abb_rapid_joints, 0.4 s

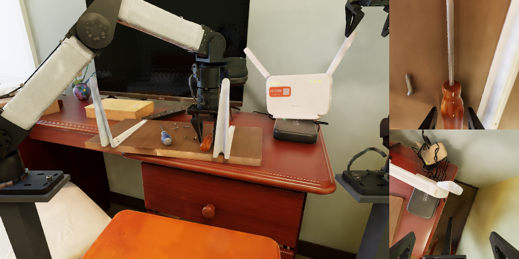R joints -12 78 97 -84 -5 -11, 278 -447 310, 45 0 -89, -1 -100 0, 95. L joints -66 136 116 -70 0 -53, 187 -20 39, -1 1 -100, -23 -97 0, 37. Camera -408 1 289, 94 2 -35, 2 -100 -1
T_ROB_R: MoveAbsJ [-12.5,77.6,97.3,-83.5,-5.3,-11.0], vmax, fine, tool0;
T_ROB_R: g_MoveTo 94.6;
T_ROB_L: MoveAbsJ [-65.9,136.3,115.9,-70.1,0.2,-53.2], vmax, fine, tool0;
T_ROB_L: g_MoveTo 36.7;

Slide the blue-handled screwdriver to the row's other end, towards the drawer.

T_ROB_L: MoveAbsJ [-65.6,134.6,126.3,-81.7,0.3,-54.4], vmax, fine, tool0;
T_ROB_L: g_MoveTo 39.0;
